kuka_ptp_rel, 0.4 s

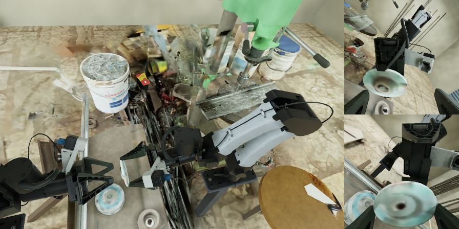R joints 81 74 21 44 -10 -50, 28 -22 184, -2 99 -16, 66 13 74, 79. L joints -84 73 18 56 7 -43, 17 27 217, -2 -100 1, -73 3 68, 92. Camera -229 -3 739, 59 -27 -76, -28 -95 13

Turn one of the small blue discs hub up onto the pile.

R: PTP_REL {A1 1.17, A2 3.03, A3 0.60, A4 8.47, A5 1.92, A6 1.63}
R: GRIP(67.4)
L: PTP_REL {A1 0.28, A2 -0.30, A3 0.11, A4 -0.46, A5 0.16, A6 0.39}
L: GRIP(92.2)
